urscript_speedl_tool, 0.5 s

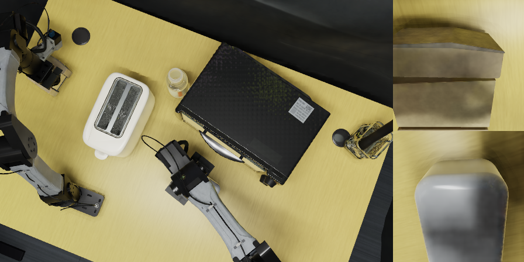R -20 1127 -39, -3 100 -5, 62 5 78, 91. L -453 1120 271, 1 100 -5, 85 -4 -53, 91. Camera 1216, 0 100 9, 100 0 0

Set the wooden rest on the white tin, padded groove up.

speedl(in_tool([-0.013, -0.004, -0.029, 0.15, 0.07, 0.19]), a=5) # right
rq_move(16) # right
speedl(in_tool([-0.003, 0.001, 0.000, 0.00, 0.00, -0.03]), a=5) # left
rq_move(0) # left
